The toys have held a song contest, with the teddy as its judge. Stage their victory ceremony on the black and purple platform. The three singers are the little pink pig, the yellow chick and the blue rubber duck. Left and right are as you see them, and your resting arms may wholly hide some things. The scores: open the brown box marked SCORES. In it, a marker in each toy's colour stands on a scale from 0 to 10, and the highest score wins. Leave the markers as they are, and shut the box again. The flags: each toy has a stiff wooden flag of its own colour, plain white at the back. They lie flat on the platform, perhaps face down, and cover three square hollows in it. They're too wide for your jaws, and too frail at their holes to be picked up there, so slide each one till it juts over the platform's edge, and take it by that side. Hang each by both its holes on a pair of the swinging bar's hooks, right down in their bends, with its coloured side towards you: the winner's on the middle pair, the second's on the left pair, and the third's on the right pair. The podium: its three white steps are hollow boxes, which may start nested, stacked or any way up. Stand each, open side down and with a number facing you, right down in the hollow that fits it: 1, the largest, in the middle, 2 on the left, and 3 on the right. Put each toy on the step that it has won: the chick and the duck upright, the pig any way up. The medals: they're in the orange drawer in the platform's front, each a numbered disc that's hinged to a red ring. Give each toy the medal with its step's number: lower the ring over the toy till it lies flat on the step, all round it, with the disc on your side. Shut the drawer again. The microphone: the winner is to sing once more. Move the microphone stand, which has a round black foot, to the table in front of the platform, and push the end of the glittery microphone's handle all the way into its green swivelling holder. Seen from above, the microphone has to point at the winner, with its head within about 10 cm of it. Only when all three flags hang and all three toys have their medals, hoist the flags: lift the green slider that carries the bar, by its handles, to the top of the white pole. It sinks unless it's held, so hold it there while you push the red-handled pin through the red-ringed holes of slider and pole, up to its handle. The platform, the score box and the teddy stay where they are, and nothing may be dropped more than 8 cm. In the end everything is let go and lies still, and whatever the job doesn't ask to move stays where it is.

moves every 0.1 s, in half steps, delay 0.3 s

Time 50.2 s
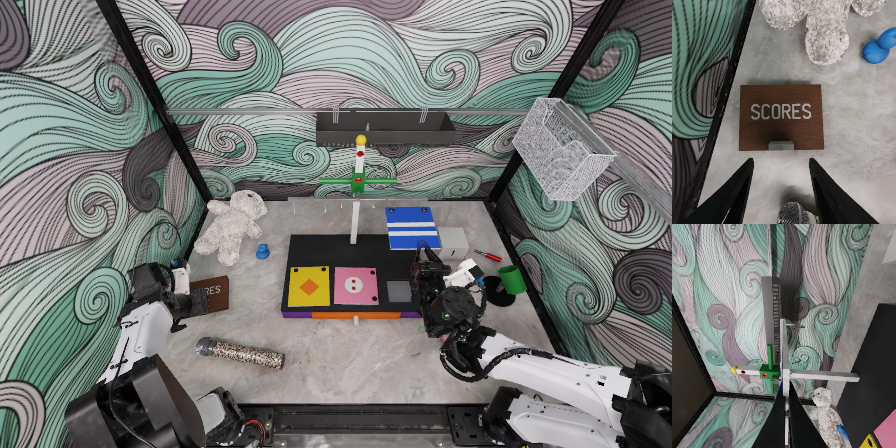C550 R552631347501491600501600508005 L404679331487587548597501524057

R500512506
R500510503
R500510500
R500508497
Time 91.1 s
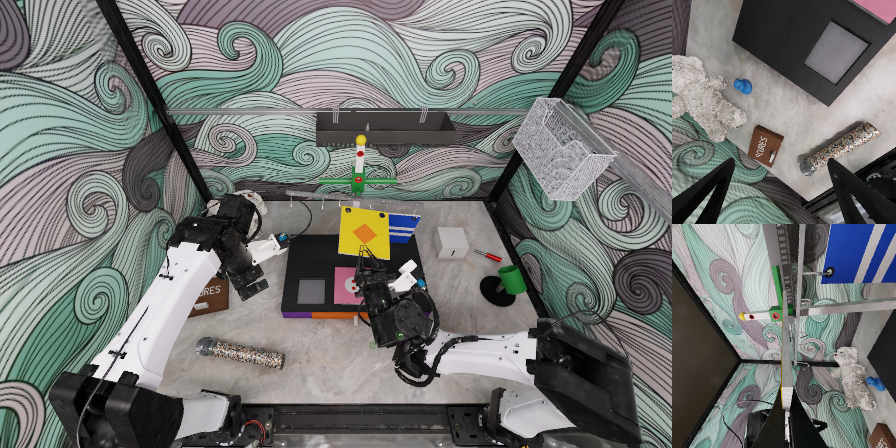C550 R516626340480480596484597517005 L449648336495595532553529420096

R476508522501494493497
R478506523503494494497
R476504519501494496497
R476504510501494496497
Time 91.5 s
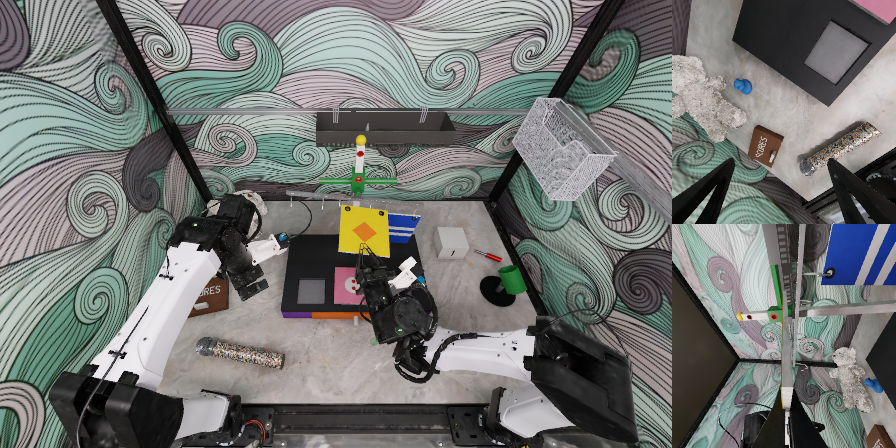C550 R516627342479480596486598517005 L449648336495595532553529420096

R478502506503494497497
R479502505
R479502505
R480500506
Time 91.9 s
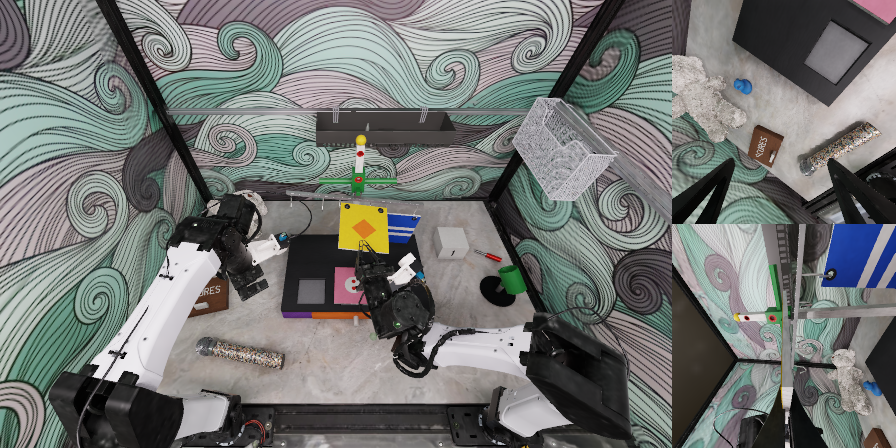C550 R516627344478480596487598517005 L449648336495595532553529420096

R482500505
R482500505
R482500505
R482500505
R482500505
R482500505
R486498503
R492492500
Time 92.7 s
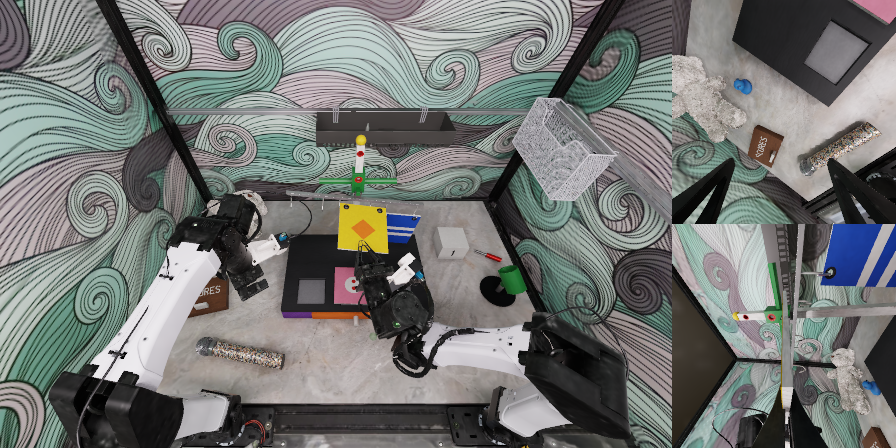C550 R515628344478481595488598517005 L449648336495595532553529420096

R497490500
R499492499
R500494500
R500494500
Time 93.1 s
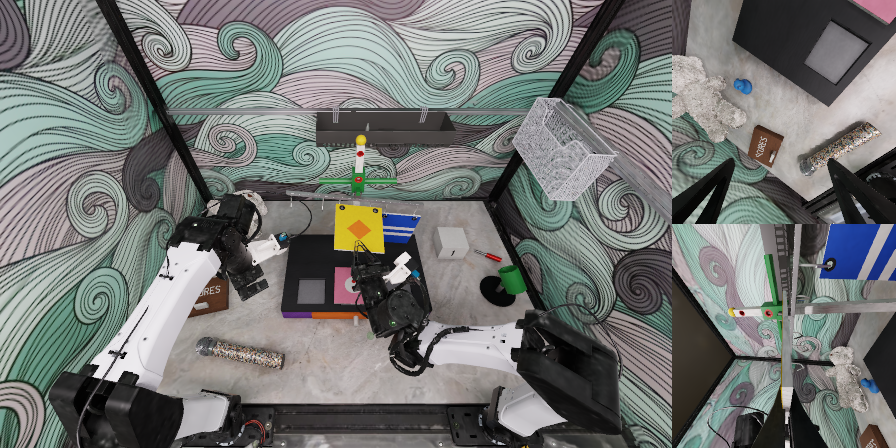C550 R513628345476481595488598517005 L449648336495595532553529420096

R500494500
R500494500
R500494500
R500496500
R500494500
R500496500
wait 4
R500498508
R499500516
R499502521
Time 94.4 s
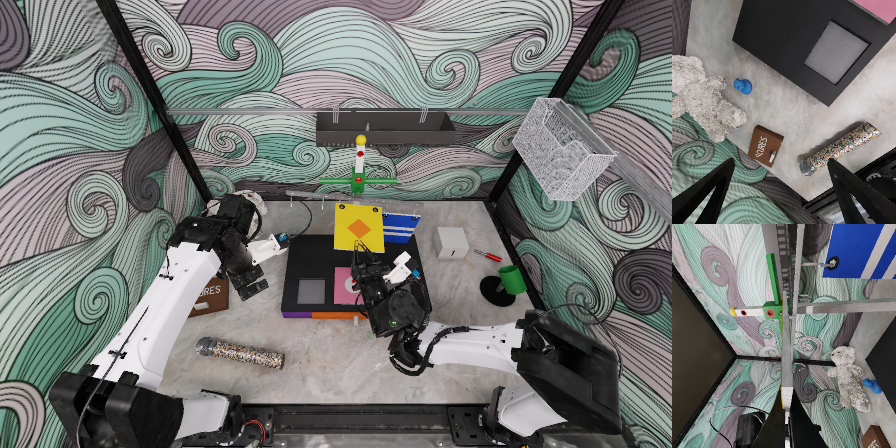C550 R513628344476480595488598518005 L449648336495595532553529420096

R499504521
R498504514
R496506510
R495508509
